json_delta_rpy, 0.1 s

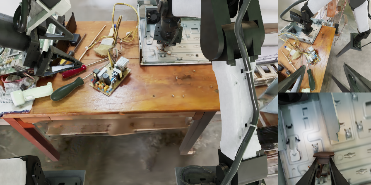R 537 -142 18, 40 -9 -91, -20 -98 1, 26. L 249 130 251, 24 -78 -58, -95 -31 2, 91. Camera -82 0 548, 58 -4 -81, -4 -100 2

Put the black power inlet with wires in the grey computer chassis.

{"right": {"position": {"x": 0.1, "y": 0.1, "z": 0.5}, "grip": 0.08}, "left": {"grip": 1.00}}
